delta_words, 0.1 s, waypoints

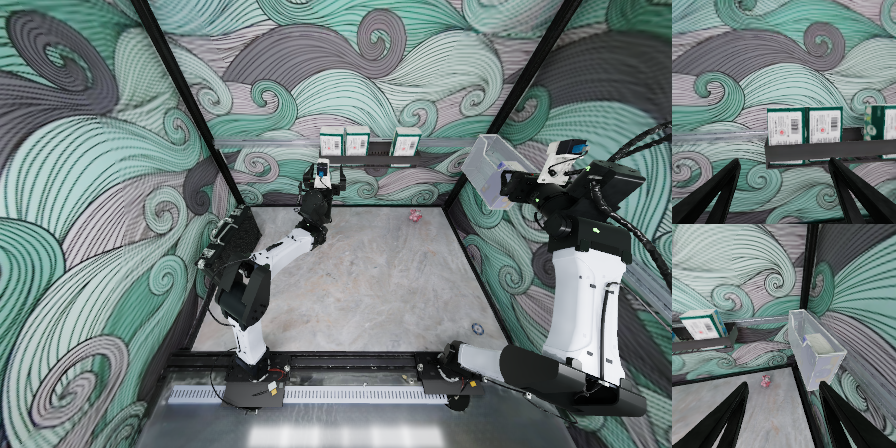R 491 314 436, 16 18 97, 99 1 -17, 75. L -29 387 580, 8 -35 93, 100 1 -8, 93. Camera 802, 0 76 65, 100 0 0

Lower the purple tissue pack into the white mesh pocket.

R right 3 down 3 away 2 tipaway 0 close 1 L right 1 down 3 away 1 cw 1 open 1
